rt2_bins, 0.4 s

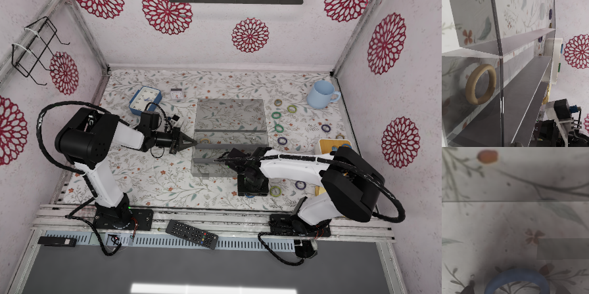R 109 -139 13, -2 -2 -100, 1 -100 2, 54. L 290 81 54, 10 -94 -32, 3 -32 95, 0. Camera -178 -43 831, 50 2 -86, 3 -100 0

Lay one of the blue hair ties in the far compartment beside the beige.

0 128 128 140 129 129 127 178 128 128 128 128 128 128 255
